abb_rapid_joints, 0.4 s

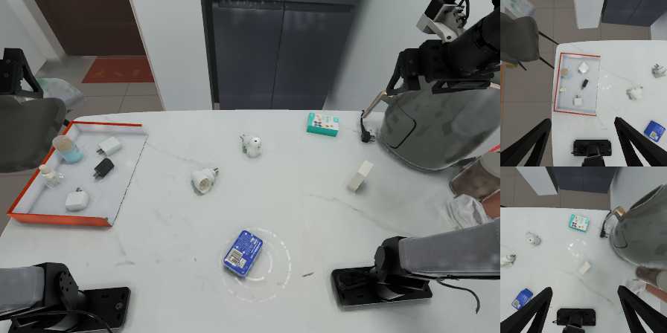R joints -13 76 98 -84 -6 -12, 276 -354 310, 46 1 -89, 1 -100 -1, 92. L joints 11 76 99 -85 6 11, 273 352 319, 48 1 -88, 0 -100 -1, 92. Camera -84 -2 563, 60 -8 -79, -9 -100 4
T_ROB_R: MoveAbsJ [-13.3,76.3,97.8,-83.8,-6.1,-12.5], vmax, fine, tool0;
T_ROB_R: g_MoveTo 92.0;
T_ROB_L: MoveAbsJ [11.4,76.0,99.5,-84.5,5.7,10.6], vmax, fine, tool0;
T_ROB_L: g_MoveTo 92.0;

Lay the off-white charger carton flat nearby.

T_ROB_R: MoveAbsJ [-14.6,76.5,95.1,-83.1,-8.4,0.4], vmax, fine, tool0;
